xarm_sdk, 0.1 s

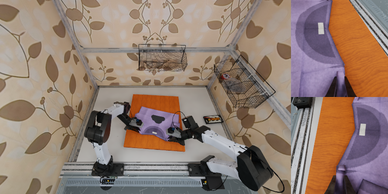R 167 -96 100, -1 75 -67, 100 -6 -8, 12. L 230 120 96, -36 -65 -67, -90 43 7, 11. Camera -124 60 913, 63 1 -78, 1 -100 -1
right.set_servo_cartesian([166.7, -95.8, 100.3, -173.3, -47.9, 81.8])
right.set_gripper_position(105)
left.set_servo_cartesian([229.9, 119.9, 96.0, 173.9, -47.8, -111.1])
left.set_gripper_position(104)

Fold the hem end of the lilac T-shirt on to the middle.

right.set_servo_cartesian([167.6, -95.6, 107.2, -173.7, -48.9, 82.6])
right.set_gripper_position(0)
left.set_servo_cartesian([228.7, 120.6, 103.8, 174.5, -49.2, -110.9])
left.set_gripper_position(0)
